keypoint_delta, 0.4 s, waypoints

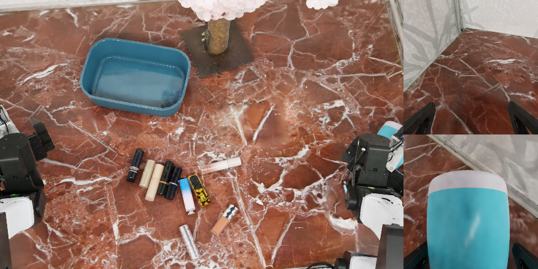R 400 1112 425, 50 65 57, 75 0 -66, 95. L -410 1063 471, -43 42 80, 89 3 46, 96. Camera 1149, 0 92 40, 100 0 0

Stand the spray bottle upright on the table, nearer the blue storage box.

R498505498495499500499500505 L500500500
